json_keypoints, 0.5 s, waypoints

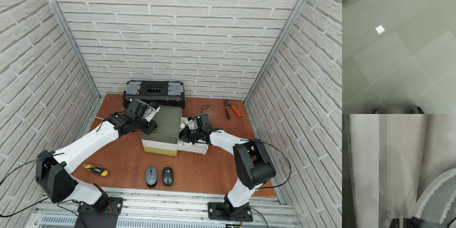R 335 -50 114, 19 80 -56, 0 -57 -82, 2. L 335 81 223, 54 -38 -75, -58 -82 0, 31. Camera -123 -25 859, 64 2 -77, 4 -100 1
{"right": {"points": [312.7, -146.7, 181.2, 335.3, -43.8, 122.7, 335.4, -56.7, 104.3]}, "left": {"points": [270.5, 127.3, 312.8, 320.5, 60.5, 222.9, 349.9, 102.2, 222.8]}}

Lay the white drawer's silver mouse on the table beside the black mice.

{"right": {"points": [303.8, -158.2, 168.0, 324.9, -65.0, 94.7, 323.6, -79.4, 79.0]}, "left": {"points": [268.9, 128.8, 301.1, 313.4, 66.3, 205.5, 342.3, 107.2, 205.3]}}
